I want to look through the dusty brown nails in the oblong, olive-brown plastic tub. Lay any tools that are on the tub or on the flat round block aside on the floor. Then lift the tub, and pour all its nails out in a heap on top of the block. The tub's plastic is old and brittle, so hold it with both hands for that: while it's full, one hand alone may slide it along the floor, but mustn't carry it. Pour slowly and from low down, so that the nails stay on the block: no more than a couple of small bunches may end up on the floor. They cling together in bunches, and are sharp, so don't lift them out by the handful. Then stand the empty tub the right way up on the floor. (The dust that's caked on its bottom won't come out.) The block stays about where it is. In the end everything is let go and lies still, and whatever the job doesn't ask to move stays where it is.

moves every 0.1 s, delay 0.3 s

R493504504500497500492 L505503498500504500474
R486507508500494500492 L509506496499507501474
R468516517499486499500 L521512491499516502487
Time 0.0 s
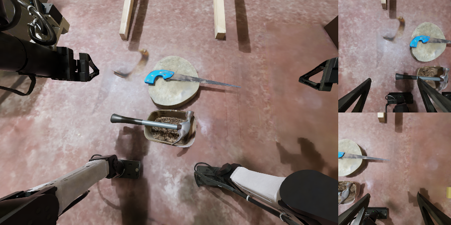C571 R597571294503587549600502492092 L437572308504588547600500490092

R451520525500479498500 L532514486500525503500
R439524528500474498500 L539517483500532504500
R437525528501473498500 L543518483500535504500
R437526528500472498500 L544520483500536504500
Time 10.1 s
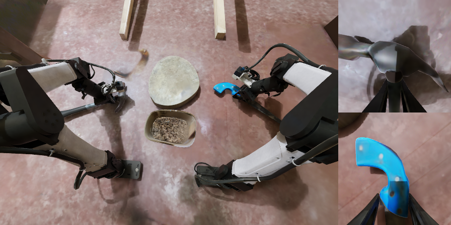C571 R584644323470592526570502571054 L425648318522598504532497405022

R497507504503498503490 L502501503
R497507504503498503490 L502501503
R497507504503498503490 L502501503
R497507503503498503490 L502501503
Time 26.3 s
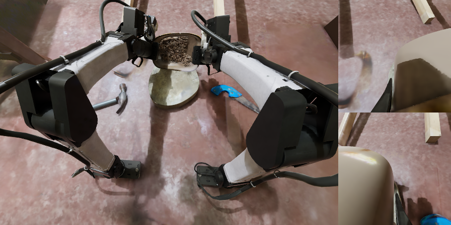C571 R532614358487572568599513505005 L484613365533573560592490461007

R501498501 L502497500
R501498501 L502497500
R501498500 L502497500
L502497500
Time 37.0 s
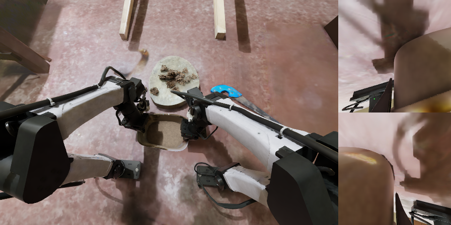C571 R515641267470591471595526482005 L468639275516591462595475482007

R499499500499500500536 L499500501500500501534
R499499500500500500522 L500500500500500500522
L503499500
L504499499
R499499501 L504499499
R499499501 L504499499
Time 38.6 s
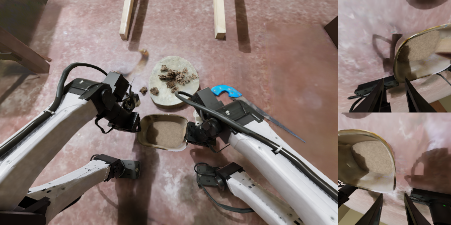C571 R521620263474597498595525484040 L462620276522597494596477482039

R544469521524506478500 L466469519524499513500
R534475517519505483500 L475475516518500510500
R526479514515503487500 L481479515515500508500
R517484511510502491500 L488484512511500506500
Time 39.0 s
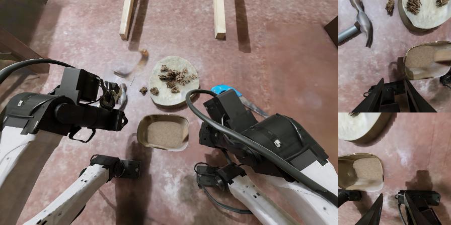C571 R534609267495597524598509483040 L452609281514596523598490482039

R511486509508501494500 L492487510508500505500
R508489508506501496500 L494488509507500504500
R506490507505501497500 L495488509507500503500
R505490507505501497500 L496488509507500503500
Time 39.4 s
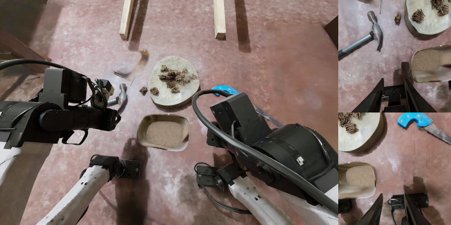C571 R539606269504595532598502481040 L448607283510595530598495481039

R505490507505501498500 L496488509507499502500
R504492505504501498500 L496490506505499502500
R503495503 L497494503503500501500
R502497502 L498498502
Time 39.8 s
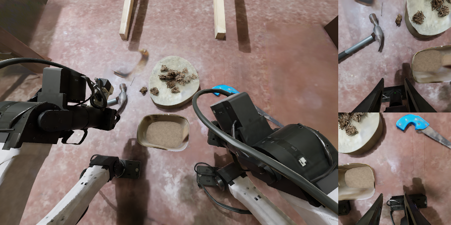C571 R540605270506594534598501481040 L448606284509594533598497480039

hold
hold
hold
hold
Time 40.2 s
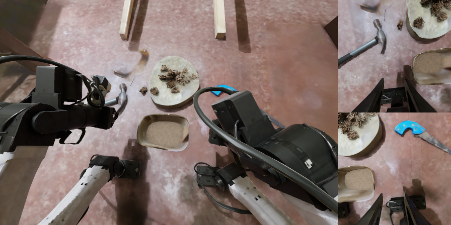C571 R541604270507593536598500481040 L447604285508593535598499480039

hold
hold
hold
hold
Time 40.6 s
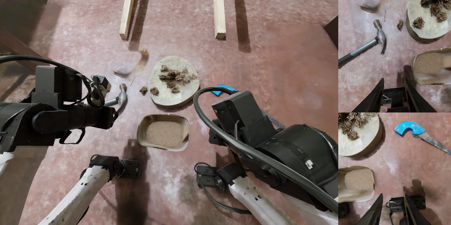C571 R541603270507593536598500481040 L447604285508593535598499480039

hold
hold
hold
hold
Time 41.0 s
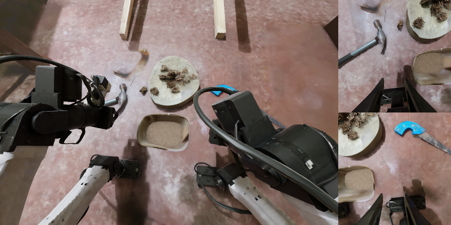C571 R541603270507593536598500481040 L447604285508593536598499480039

hold
hold
hold
hold
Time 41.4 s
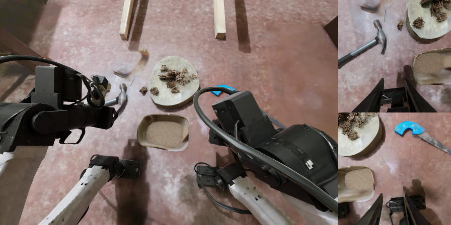C571 R541603270507593536598500481040 L447604285508593536598499480039

done
